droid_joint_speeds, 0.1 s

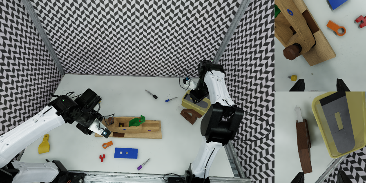R joints -9 112 110 -80 7 -45, 395 -380 172, 10 -14 -98, 58 -80 18, 46. L joints -37 73 68 -70 0 86, 208 151 176, 21 -16 -97, -81 52 -26, 45. Camera -110 -51 817, 65 2 -76, 4 -100 1

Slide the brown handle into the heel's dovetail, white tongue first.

[-0.01, 0.03, -0.09, -0.03, -0.09, -0.05, 0.51, 0.00, 0.00, 0.00, 0.00, 0.00, 0.00, 0.53]
